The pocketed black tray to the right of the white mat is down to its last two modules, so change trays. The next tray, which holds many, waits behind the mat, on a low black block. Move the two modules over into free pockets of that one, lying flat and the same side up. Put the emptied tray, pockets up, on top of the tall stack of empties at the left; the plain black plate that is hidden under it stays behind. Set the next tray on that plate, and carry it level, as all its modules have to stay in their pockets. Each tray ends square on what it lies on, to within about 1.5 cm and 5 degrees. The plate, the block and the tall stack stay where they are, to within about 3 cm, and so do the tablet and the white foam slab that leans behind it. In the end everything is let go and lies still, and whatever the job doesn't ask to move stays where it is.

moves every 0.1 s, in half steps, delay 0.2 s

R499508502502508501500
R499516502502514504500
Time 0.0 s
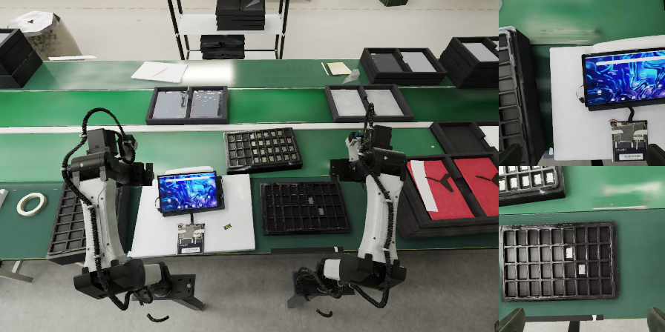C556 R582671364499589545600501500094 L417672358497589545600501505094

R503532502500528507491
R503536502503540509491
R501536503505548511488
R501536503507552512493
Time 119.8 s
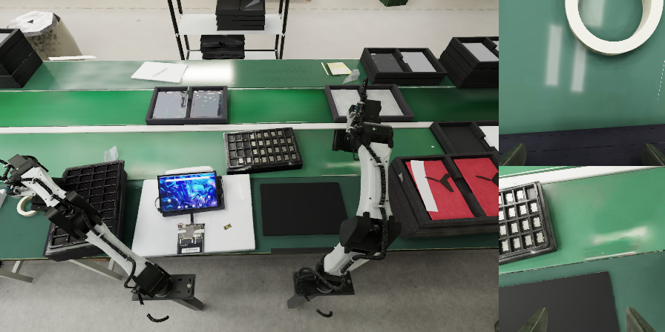C556 R586671394506583556599500489060 L312728362466594498485496599088

L590518496495508461500
L599518493495510458500
L610520490493512454500
L619522489492512451500
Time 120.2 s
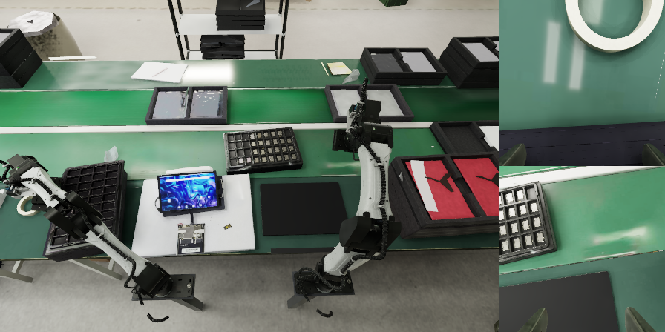C556 R586671394506583556599500489060 L312728362467594499484495599088

L623522490492512448500
L626524489490512447500
L627524487490510447500
L630524487489510444500
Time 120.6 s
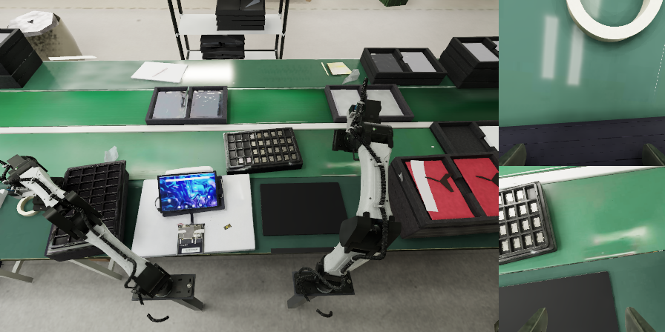C556 R586671394506583556599500489060 L315728362470595501485494599088

L619526484489510449500
L608526484488510453500
L597528481486510457500
L593528481487510459500
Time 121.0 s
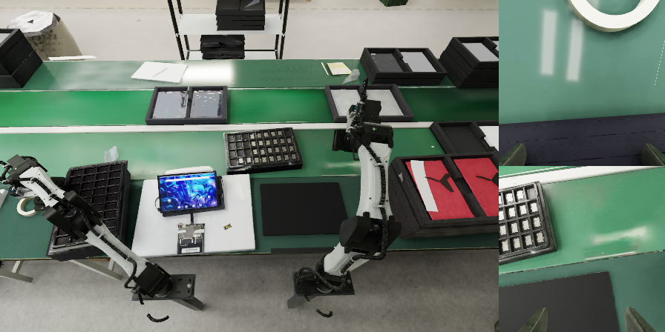C556 R586671394506583556599500489060 L317728363473596502486493599088

L590528481487510459500
L590528481485510461500
L590528481485510461500
L588528480485510461500
L588528480485510461500
L588528480485510461500
L588528480485510461500
L587528482485510461500
L587528482485510461500
R488506507 L567524476484508470500
R477512513503500499500 L549520471483506479500
R459522521506500499500 L528516463481504489500
R440528527508500498500 L505510457478502500500
R431524533511500498500 L487504455480502508500
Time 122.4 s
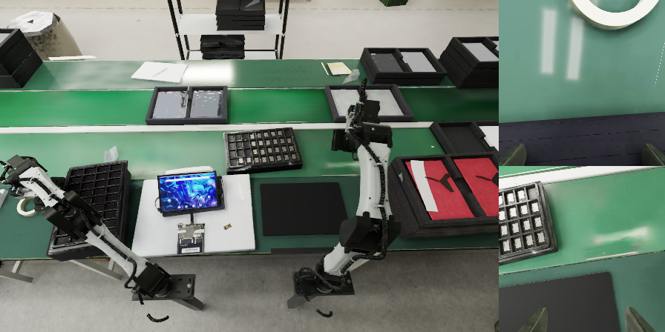C556 R584673395505583555600501490060 L317728362473596502486494599088

R434514537516502498500 L471494461482502516500
R460500531516504498500 L478488468485504514500
R461508532513506499500 L479464467486502517500
R458518534512504501500 L477442463489500519500
